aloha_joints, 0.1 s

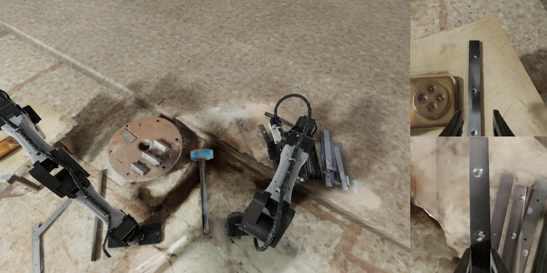R joints -35 66 59 -60 -20 -40, 239 -329 172, 50 7 -87, 15 -99 0, 21. L joints 45 118 124 -53 4 4, 397 605 262, 54 44 -72, 63 -78 0, 32. Camera -182 -45 940, 55 -3 -84, -8 -100 -2
[0.777, 2.054, 2.167, -0.920, 0.068, 0.066, 0.35, -0.617, 1.150, 1.030, -1.054, -0.351, -0.696, 0.22]

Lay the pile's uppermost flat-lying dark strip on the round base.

[0.777, 2.054, 2.167, -0.920, 0.068, 0.066, 0.34, -0.253, 1.125, 0.968, -0.949, -0.230, -0.398, 0.00]
